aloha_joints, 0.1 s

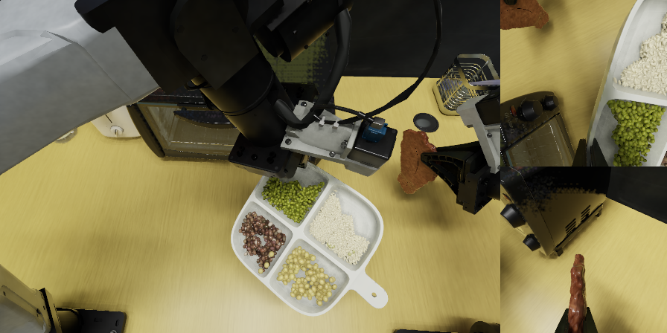R joints -6 54 38 -27 -35 -27, 278 -262 176, 65 52 -56, 61 -79 -2, 10. L joints -54 111 121 -78 15 57, 223 -46 249, 1 -45 -89, -92 35 -19, 5. Camera 53 -1 555, 46 5 -89, 5 -100 -3
[-0.942, 1.938, 2.107, -1.353, 0.258, 0.990, 0.05, -0.101, 0.936, 0.655, -0.479, -0.617, -0.479, 0.11]

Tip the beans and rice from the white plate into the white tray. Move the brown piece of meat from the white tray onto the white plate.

[-0.945, 2.091, 2.231, -1.310, 0.279, 1.187, 0.00, -0.101, 0.936, 0.655, -0.479, -0.617, -0.479, 0.00]
